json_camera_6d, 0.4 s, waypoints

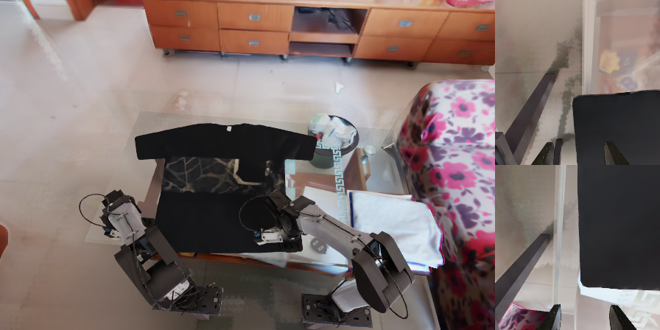R 131 260 928, 1 58 82, -3 -82 58, 41. L -325 257 929, 2 57 82, 10 -82 57, 41. Camera 975, 0 -56 -83
{"right": {"position": [0.131, 0.260, 0.928], "rotation": [-1.000, 0.028, -0.005, -0.026, -0.817, 0.576], "gripper": 0.041}, "left": {"position": [-0.325, 0.257, 0.929], "rotation": [-0.995, -0.073, 0.073, 0.102, -0.818, 0.566], "gripper": 0.041}}

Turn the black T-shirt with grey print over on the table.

{"right": {"position": [0.127, 0.283, 0.972], "rotation": [-0.998, 0.053, -0.026, -0.058, -0.816, 0.575], "gripper": 0.040}, "left": {"position": [-0.328, 0.285, 0.968], "rotation": [-0.997, -0.064, 0.049, 0.080, -0.819, 0.568], "gripper": 0.040}}
